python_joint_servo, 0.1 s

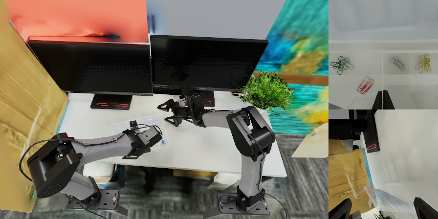R joints 29 117 65 18 -39 69, 391 30 91, 26 86 -43, -18 -40 -90, 92. L joints -52 87 46 -39 -24 -66, 226 147 52, 42 15 -90, 29 -96 -2, 3. Camera -100 22 838, 57 1 -82, 3 -100 1
right.servo_j([0.499, 2.038, 1.130, 0.312, -0.683, 1.196])
right.gripper.move(0.092)
left.servo_j([-0.900, 1.520, 0.799, -0.676, -0.421, -1.153])
left.gripper.move(0.003)

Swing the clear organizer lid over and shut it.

right.servo_j([0.517, 2.083, 1.146, 0.380, -0.662, 1.195])
left.gripper.move(0.000)
